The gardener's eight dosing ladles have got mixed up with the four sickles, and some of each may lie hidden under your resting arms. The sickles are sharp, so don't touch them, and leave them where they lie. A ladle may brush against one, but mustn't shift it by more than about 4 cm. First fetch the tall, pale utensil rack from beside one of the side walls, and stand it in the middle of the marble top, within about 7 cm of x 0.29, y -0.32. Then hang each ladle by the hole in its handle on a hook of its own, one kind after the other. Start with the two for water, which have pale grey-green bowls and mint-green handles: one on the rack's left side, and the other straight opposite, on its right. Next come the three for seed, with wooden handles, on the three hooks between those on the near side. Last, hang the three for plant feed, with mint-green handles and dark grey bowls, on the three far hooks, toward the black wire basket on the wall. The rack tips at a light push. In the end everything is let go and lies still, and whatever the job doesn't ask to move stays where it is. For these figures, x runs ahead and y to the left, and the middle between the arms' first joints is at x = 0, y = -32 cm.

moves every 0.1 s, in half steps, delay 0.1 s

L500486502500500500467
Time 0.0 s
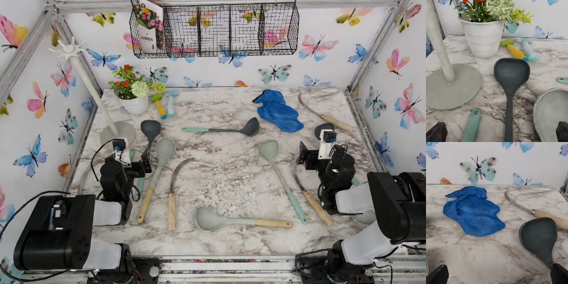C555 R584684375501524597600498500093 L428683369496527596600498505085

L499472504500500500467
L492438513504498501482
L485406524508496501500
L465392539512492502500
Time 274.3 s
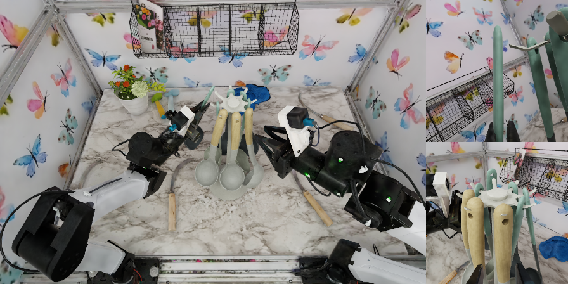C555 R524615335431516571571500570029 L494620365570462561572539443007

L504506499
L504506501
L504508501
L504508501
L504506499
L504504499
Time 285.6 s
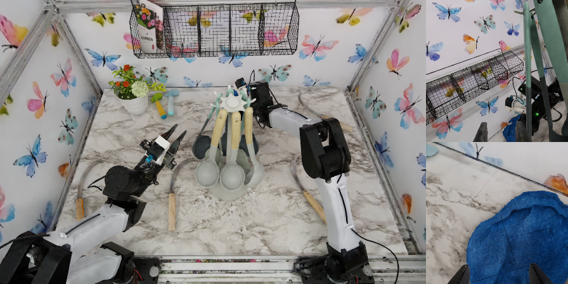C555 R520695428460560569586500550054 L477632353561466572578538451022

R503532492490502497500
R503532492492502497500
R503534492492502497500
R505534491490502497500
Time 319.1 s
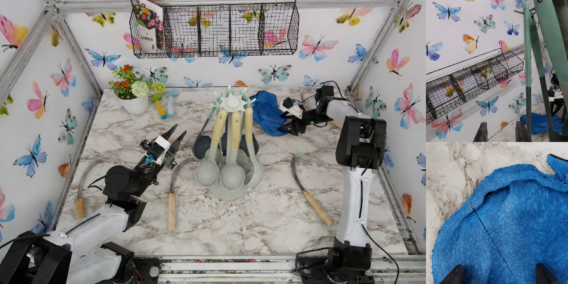C555 R564707413424561523526497596065 L477632353561467572578538451022

R518498487501486496500
R519498493503494494500
R522492501503498494506
R525488507505500493506
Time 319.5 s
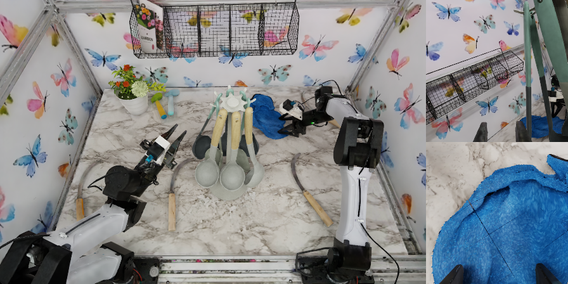C555 R563707411423561518521498598067 L477632353561467572578538451022

R526476511505502493500
R524466517509502493500
R525450521511502492500
R526436525515502492500
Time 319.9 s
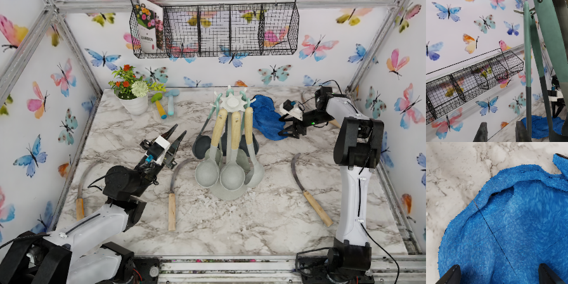C555 R563705408423562514521504598070 L477632353561467572578538451022

R526428529519502491500
R524424531521502493500
R525430533521502493500
R525436535525502493500
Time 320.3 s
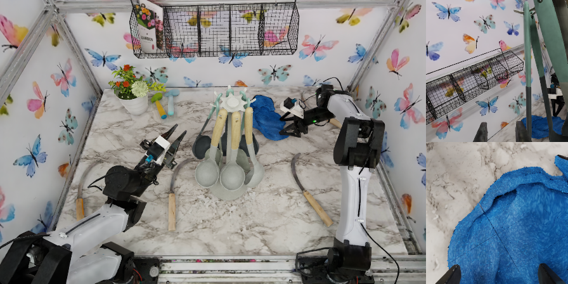C555 R563702407423562512521507598070 L477632353561467572578538451022

R525444535525504493500
R525452533525502493500
R523452533525502495500
R523450535525502495500
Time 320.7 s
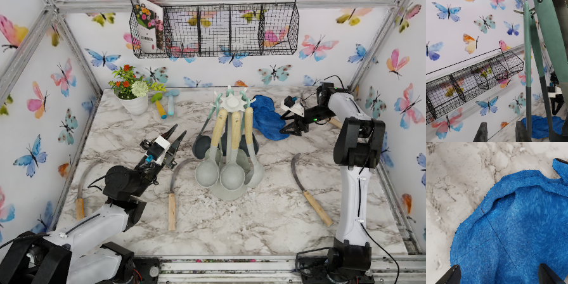C555 R563702408423563512521506598070 L477632353561467572578538451022

R523450533524502495500
R516454530522502495500
R513462520516502496500
R508474511510502499500
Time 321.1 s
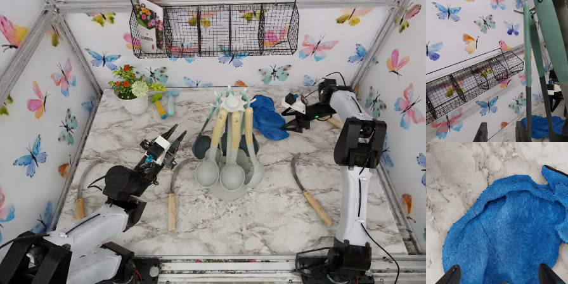C555 R565697411424563517521498598070 L477632353561467572578538451022

R503486506
hold
R498506498
R498506498
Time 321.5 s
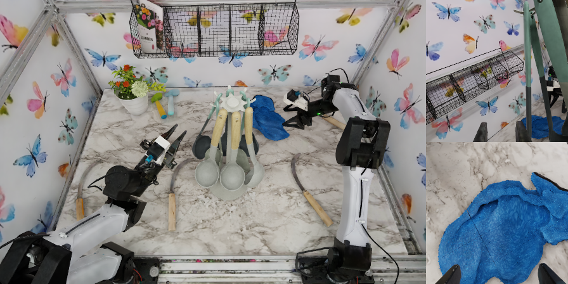C555 R565695412425563520521495598070 L477632353561467572578538451022

R498506498
R500506498
R500506498
R500506498
R498506498
R498506498
R500506498
R500506498
R500506498
R498506498
R500504498
R496504499498506500491
R492504497498514500491
R483502496498526500494
R483480506506538499500
R479462523514546496500
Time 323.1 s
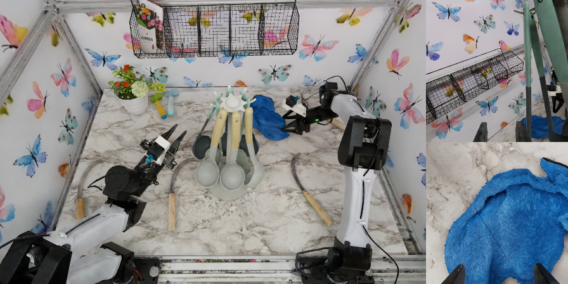C555 R564701407426564521531504595062 L477632353561467572578538451022

R472456534518550496500
R473462540518554496500
R477470537514556496500
R485480538514552496500
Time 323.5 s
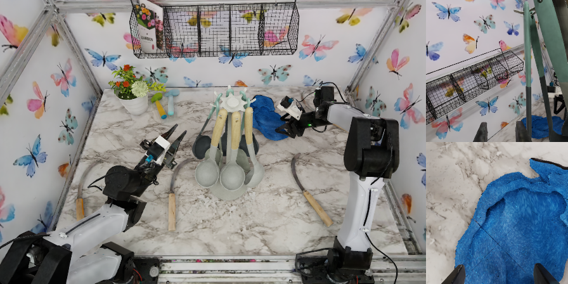C555 R558700406435566539553503585062 L477632353561467572578538451022

R489484540514548496500
R497494539516536498500
R503500534514524498500
R506504529514516498500
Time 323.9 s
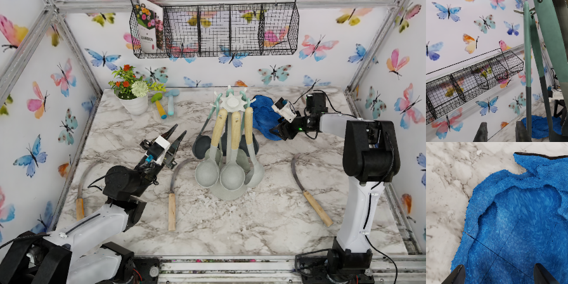C555 R557703407442566548565502576062 L477632353561467572578538451022

R505512525514510498500
R502522516510506497500
R502530512508504497500
R501532510506504497500
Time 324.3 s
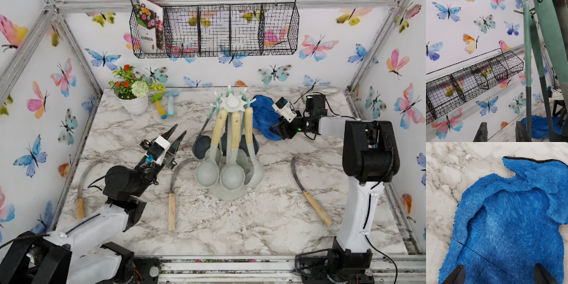C555 R557703410444564552567498575062 L477632353561467572578538451022

R501532506
R501526506
R501518506
R506516511
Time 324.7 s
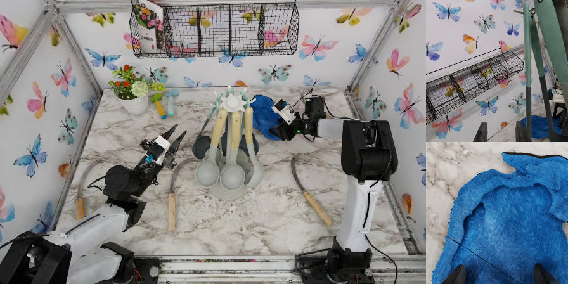C555 R557705410444564553567497574062 L477632353561467572578538451022

R512516513502500498500
R523516521
R532510528502496498500
R543508535504494497500
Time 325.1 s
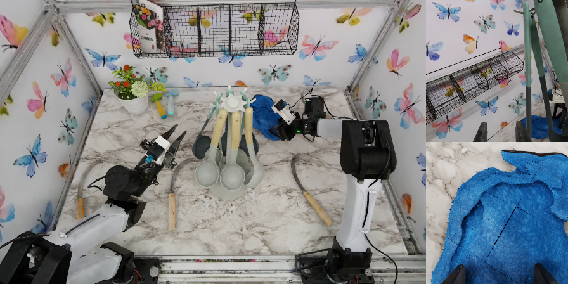C555 R560706412444564552567498575062 L477632353561467572578538451022

R547508534502490498500
R544510530502488498500
R540510527500486498500
R533512520500486500500
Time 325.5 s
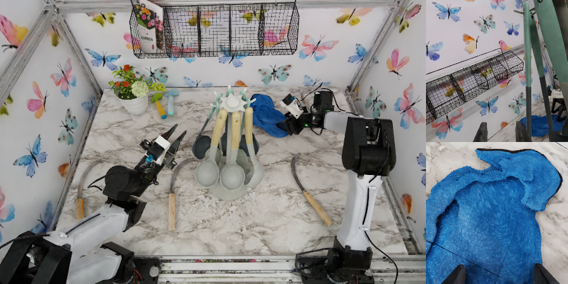C555 R569705419443564552565496576062 L477632353561467572578538451022

R526514517500486500500
R517514510500486500500
R513512508500488500500
R505510503500490500500
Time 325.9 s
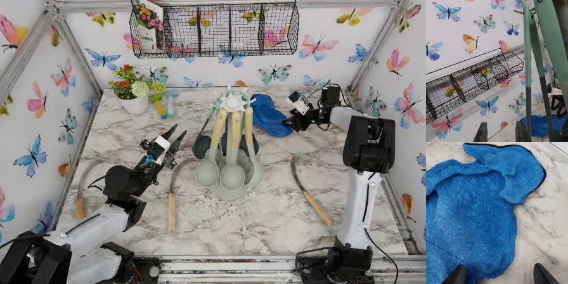C555 R573706421441564550562496578062 L477632353561467572578538451022

R500510500500492500500
R496504499
R494498501
R495486505
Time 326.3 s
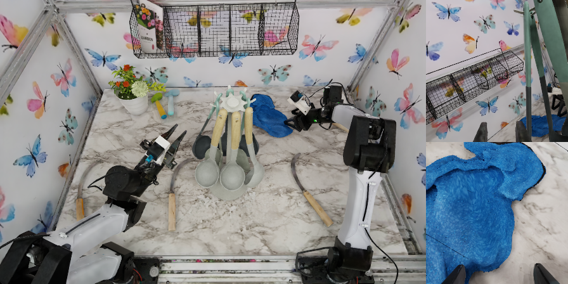C555 R574706421441565548561497579062 L477632353561467572578538451022

R497474506
R497460506
R495450505
R497442505506498501500
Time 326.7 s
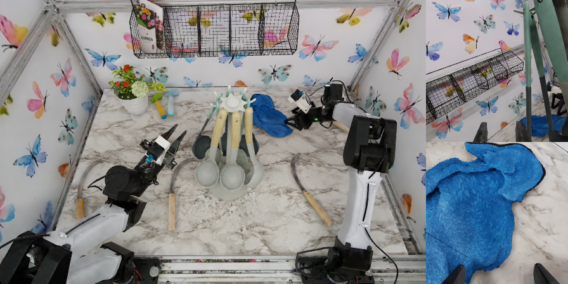C555 R574704420440565546561499579062 L477632353561467572578538451022

R495434507506498501500
R495438509508498501500
R497440510512498500500
R497448508512498500500
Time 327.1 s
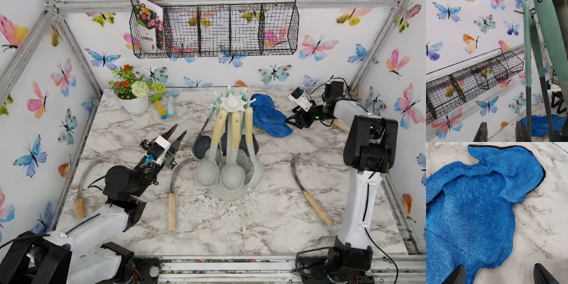C555 R574701420440566545561500580062 L477632353561467572578538451022

R495454509512498500500
R495460509510498501500
R495460507510498501500
R495464507510498501500
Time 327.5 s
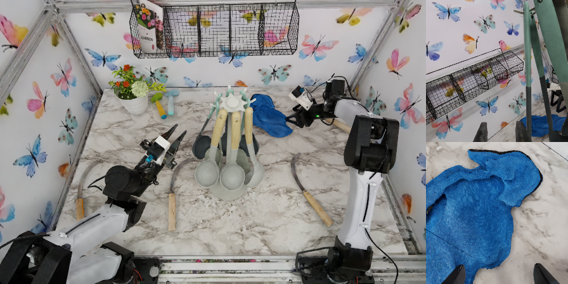C555 R574698421440565547561499580062 L477632353561467572578538451022

R497472506508498499500
R497488505
R496502503
R498506502
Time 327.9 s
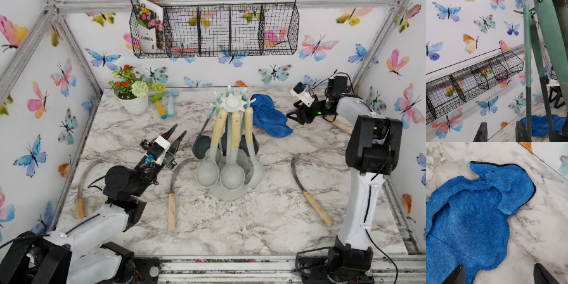C555 R574695421440564548560497580062 L477632353561467572578538451022

R498506502
R498506502
R498506502
R500506502
R500506502
R502506502
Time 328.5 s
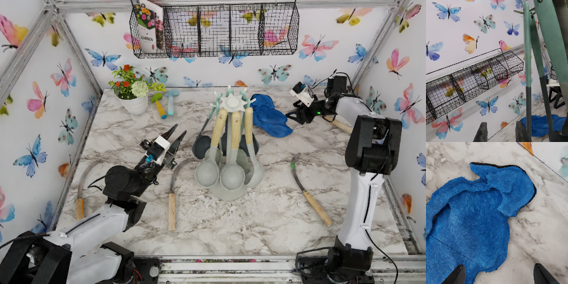C555 R573695421440563548560496580062 L477632353561467572578538451022

R502506502
R502506500
R502508500
R502508498
R502508498
R502508498
R502508498
R502508498
R491510493
R482510486
R469516478
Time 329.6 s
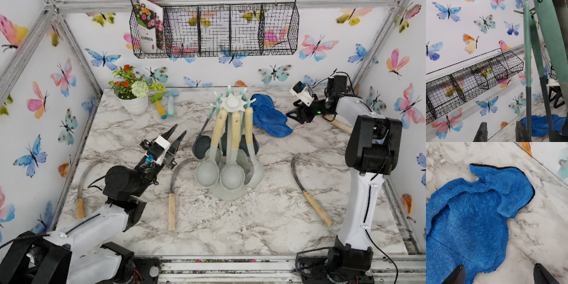C555 R572696421439564548559496580062 L477632353561467572578538451022

R459516469
R458506471
R463490479506504499500
R472486490510504499500
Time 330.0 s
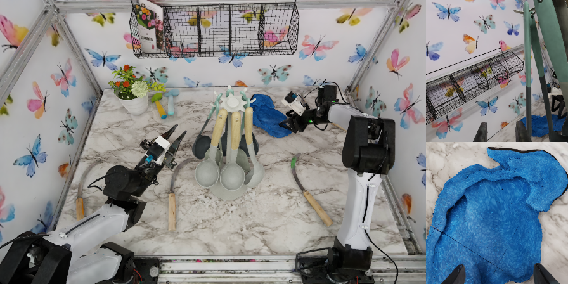C555 R565704414438566543558500582062 L477632353561467572578538451022

R479494495510506499500
R488502498510506499500
R492506499508506499500
R496502503506506499500
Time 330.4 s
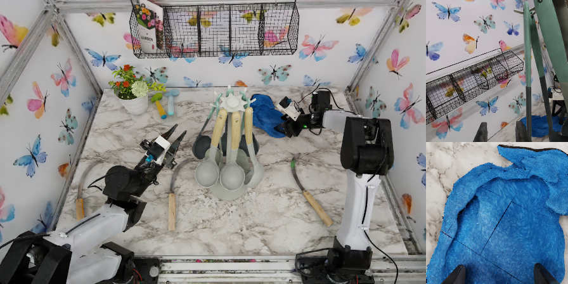C555 R562706414438564546558497581062 L477632353561467572578538451022

R498508498
R499512496
R501518494
R501516492
